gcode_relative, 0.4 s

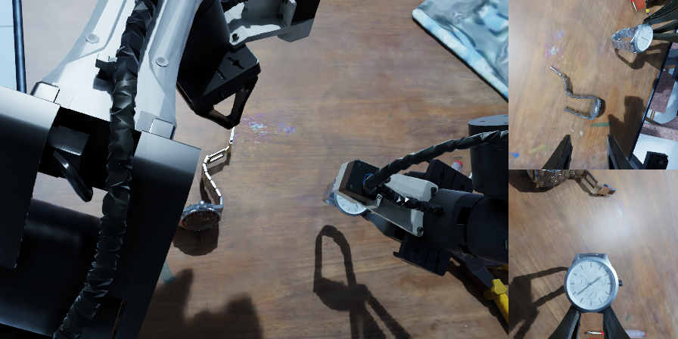R 258 -149 95, 50 25 -83, 84 -38 40, 23. L 334 33 167, -12 -43 -90, -91 -32 27, 34. Camera 5 201 698, 42 -31 -85, -14 -95 28

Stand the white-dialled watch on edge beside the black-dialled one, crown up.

T1 G91 G1 X10.9 Y3.7 Z2.5 A-3.9 B-12.5 C9.1 S8.1
T2 G91 G1 X-17.0 Y-31.6 Z-0.3 A0.0 B0.2 C-5.4 S33.7
